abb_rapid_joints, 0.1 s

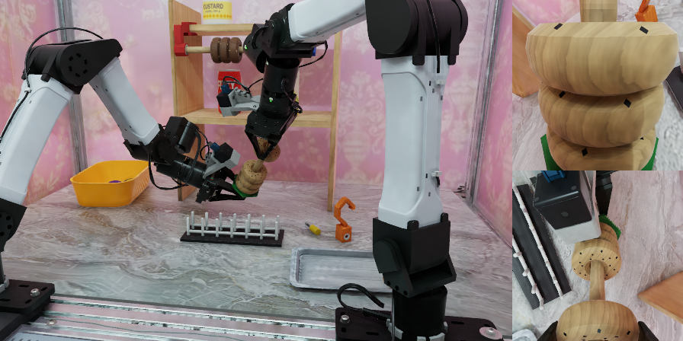R joints 38 94 82 -48 7 -40, 335 -73 189, 46 19 -87, 87 -29 40, 55. L joints -22 124 69 18 50 65, 413 -4 65, 18 -90 -40, -86 6 -51, 20. Camera -508 -185 358, 96 15 -25, 16 -99 0
T_ROB_R: MoveAbsJ [38.1,93.7,81.6,-48.3,7.4,-39.8], vmax, fine, tool0;
T_ROB_R: g_MoveTo 55.3;
T_ROB_L: MoveAbsJ [-22.2,124.0,68.5,17.9,49.6,64.8], vmax, fine, tool0;
T_ROB_L: g_MoveTo 19.7;

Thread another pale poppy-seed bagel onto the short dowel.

T_ROB_R: MoveAbsJ [38.3,94.1,81.4,-48.1,7.7,-39.3], vmax, fine, tool0;
T_ROB_R: g_MoveTo 43.5;
T_ROB_L: g_MoveTo 7.7;
